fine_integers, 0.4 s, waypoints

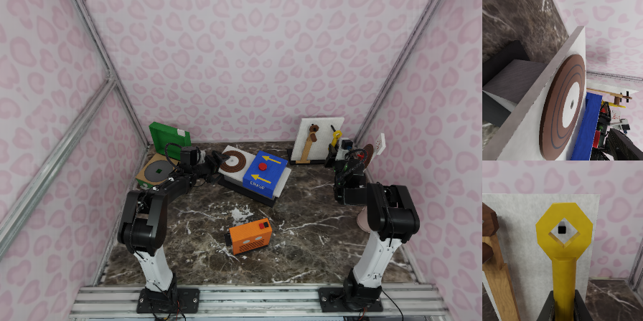R 539 -335 190, 100 3 4, 3 -100 1, 17. L 472 133 144, 56 -70 -43, 26 -34 90, 89. Camera -111 64 887, 64 -1 -77, -1 -100 0
53880,-33544,18974,-21660,-412,-22544,1661,47176,13301,14430,19318,6698,4303,8911

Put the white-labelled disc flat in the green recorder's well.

53965,-33567,18818,-21642,-502,-22431,0,47565,13452,14569,19192,6616,4248,9029
